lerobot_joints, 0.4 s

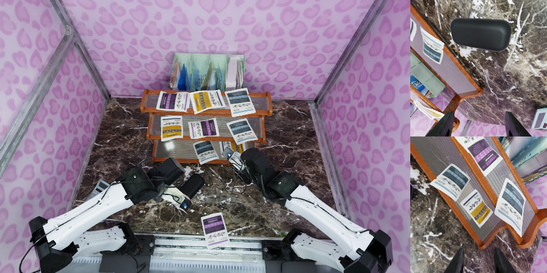R joints 44 65 54 -32 19 -26, 278 -115 213, 71 25 -66, 66 -55 51, 34. L joints -53 66 63 -68 -19 78, 187 153 193, 43 -5 -90, -72 58 -37, 56. Camera -97 1 973, 52 2 -85, 4 -100 -1
{"right_j1.pos": 44.1, "right_j2.pos": 65.0, "right_j3.pos": 53.5, "right_j4.pos": -31.6, "right_j5.pos": 18.7, "right_j6.pos": -26.2, "right_grip.pos": 38, "left_j1.pos": -52.7, "left_j2.pos": 65.5, "left_j3.pos": 63.2, "left_j4.pos": -68.1, "left_j5.pos": -18.7, "left_j6.pos": 77.6, "left_grip.pos": 62}

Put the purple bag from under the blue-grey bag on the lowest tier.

{"right_j1.pos": 35.3, "right_j2.pos": 57.5, "right_j3.pos": 47.9, "right_j4.pos": -30.0, "right_j5.pos": 5.9, "right_j6.pos": -18.5, "right_grip.pos": 38, "left_j1.pos": -63.0, "left_j2.pos": 75.7, "left_j3.pos": 63.4, "left_j4.pos": -66.6, "left_j5.pos": -18.4, "left_j6.pos": 77.3, "left_grip.pos": 62}
